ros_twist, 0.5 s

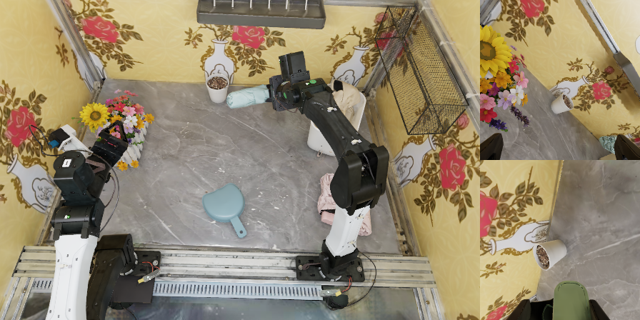R 484 -131 243, 68 20 -70, -67 -20 -71, 46. L 252 312 304, 99 0 -14, 11 -64 76, 91. Camera -191 -14 927, 52 -1 -85, 2 -100 3

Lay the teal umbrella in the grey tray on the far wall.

right_twist: {linear: {x: 0.025, y: -0.023, z: 0.057}, angular: {x: 0.03, y: -0.22, z: -0.03}}
right_gripper: {position: 0.001}
left_twist: {linear: {x: 0.000, y: 0.000, z: 0.000}, angular: {x: 0.00, y: 0.00, z: 0.00}}
left_gripper: {position: 0.091}
